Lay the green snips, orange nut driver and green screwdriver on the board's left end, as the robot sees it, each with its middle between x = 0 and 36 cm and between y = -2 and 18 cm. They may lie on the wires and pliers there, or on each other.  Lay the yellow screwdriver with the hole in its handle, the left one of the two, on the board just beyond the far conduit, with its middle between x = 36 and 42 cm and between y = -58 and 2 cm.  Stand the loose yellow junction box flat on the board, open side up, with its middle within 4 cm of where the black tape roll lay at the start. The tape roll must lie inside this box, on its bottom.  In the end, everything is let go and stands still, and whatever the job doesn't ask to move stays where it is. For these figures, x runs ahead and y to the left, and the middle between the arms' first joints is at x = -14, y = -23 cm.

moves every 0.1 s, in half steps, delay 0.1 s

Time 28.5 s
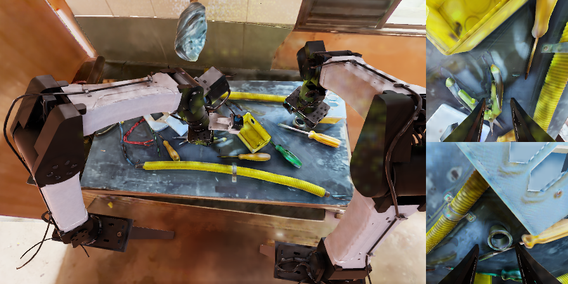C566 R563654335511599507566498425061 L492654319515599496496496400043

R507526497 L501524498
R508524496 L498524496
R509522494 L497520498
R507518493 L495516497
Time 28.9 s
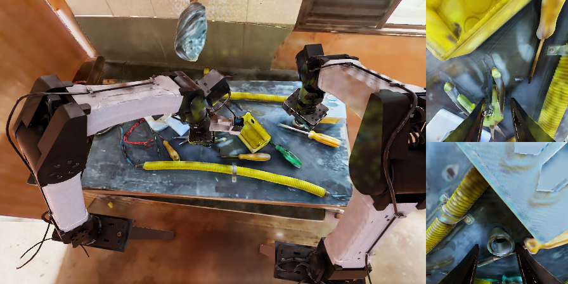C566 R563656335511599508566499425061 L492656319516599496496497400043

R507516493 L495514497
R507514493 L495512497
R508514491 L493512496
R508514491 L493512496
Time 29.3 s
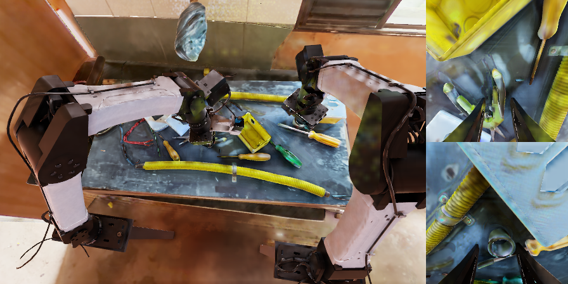C566 R564657335511599508566499425061 L492656319516599497496497400043

R506512492 L496510495
R502506497 L498504499
R498502499
hold
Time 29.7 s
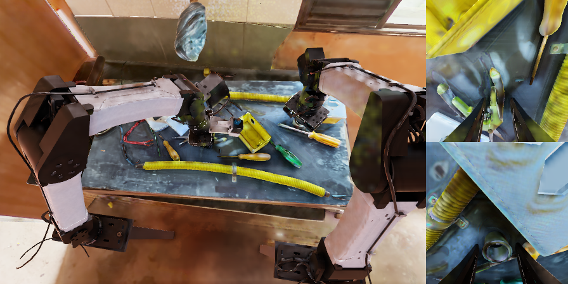C566 R565658334511599507566498425061 L492658319516599496496497400043

hold
hold
hold
R500498500500500500493 L498500499500500500493
R500498500501500498493 L498500499500500500493
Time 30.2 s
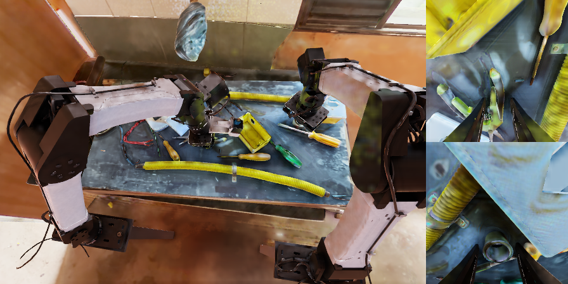C566 R564659334510599507566498425058 L492658318516599496496497400040

R500498500501500498486 L500500500500500500486
R500498500501500498486 L502498501500500500486
R500498500501500498486 L502498501500500500486
R502496501501500498486 L502498501500500500486
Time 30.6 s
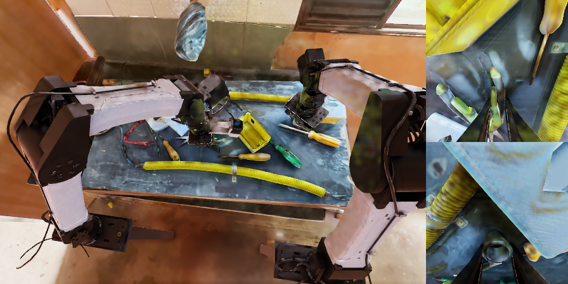C566 R564659334510599506566498425042 L492658318516599496496496400022

R500496500501500498486 L502498501500500500487
R502496501501500498493 L502498501500500500493
R502498501501500498493 L501498503500500500493
R502476501501500498493 L502478497500500500493
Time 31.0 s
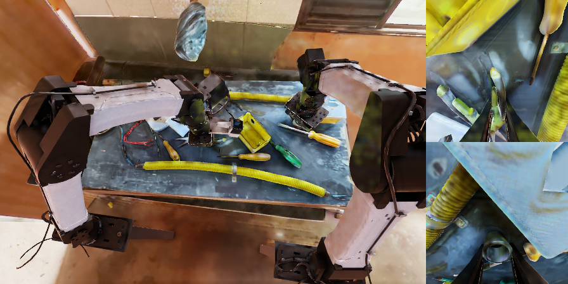C566 R564659334510599506566498425042 L492658318516599496496496400021

R502454501 L504458491
R481416497 L489416495
R460378495503502499490 L472378498
R409388484506508499490 L418380510505500496490
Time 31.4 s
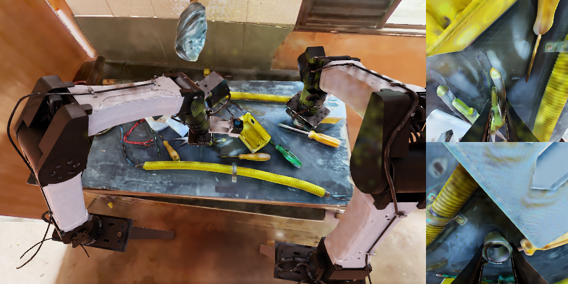C566 R563653334510599505566497425042 L491653317513599494495494400021

R367418468504514501490 L370398518506500494490
R346462449499518502490 L326438522
R351484445496522499490 L313474516
R385486459498526499490 L325490512500508500490
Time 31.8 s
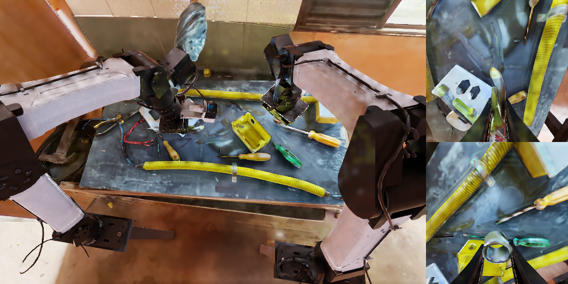C566 R539645329510599507566499425042 L467642322516599496500496400021

R415486472501526498490 L334490513501512498490
R446488487501522498490 L344490534505514496490
R465494491499518497490 L352494554507514497490
R483500496498514496490 L383508583505516496490
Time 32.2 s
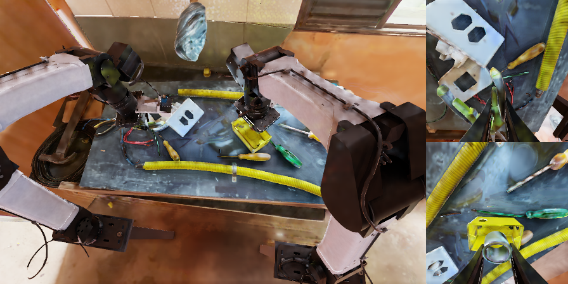C566 R527643325510599507560500420042 L439643328516599496502496400021

R492500497498508496490 L411520606504516498490
R496500499 L451524607502516497490
L474520589502514497490
L491504557502510497490
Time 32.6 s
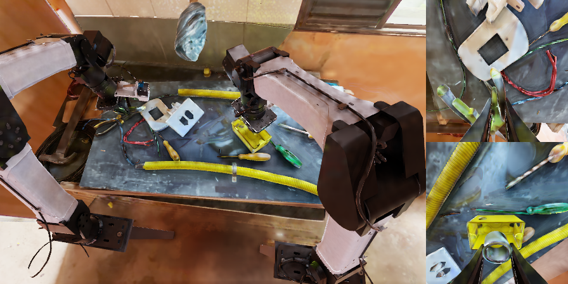C566 R526643324511599507558499418042 L427648344516599496499496400021

L495496535501506498490
L497492512
L496492502
L495492497
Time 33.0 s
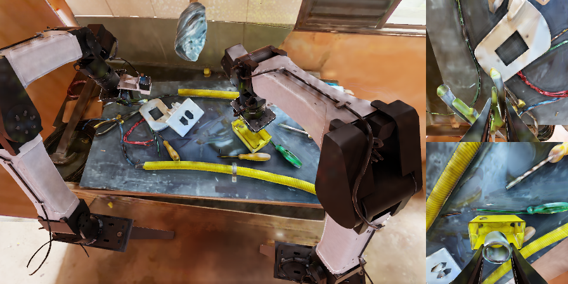C566 R526643325512599506557499418042 L427649351516599497495498400021

L495492497
L495492497
L495492497
L497494498
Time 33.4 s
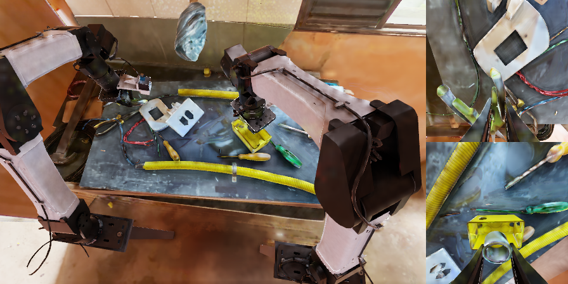C566 R526643324512599506557498418042 L427649350516599496495497400021

L498494499
L500496500
L500496500
hold
